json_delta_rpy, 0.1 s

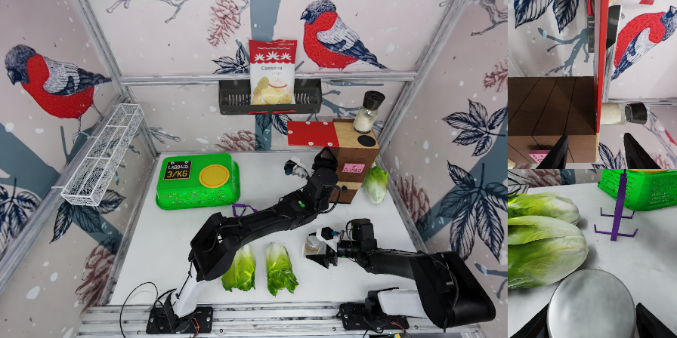R 213 -137 60, 27 88 -39, 96 -29 -1, 78. L 397 -165 332, 95 -30 1, -1 -1 100, 51. Camera -130 67 884, 66 0 -75, -2 -100 -1

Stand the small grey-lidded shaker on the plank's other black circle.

{"right": {"grip": 0.80}, "left": {"position": {"x": 0.3, "y": 2.5, "z": -0.5}, "rotation": {"roll": 0.0, "pitch": 0.1, "yaw": 0.1}, "grip": 0.56}}
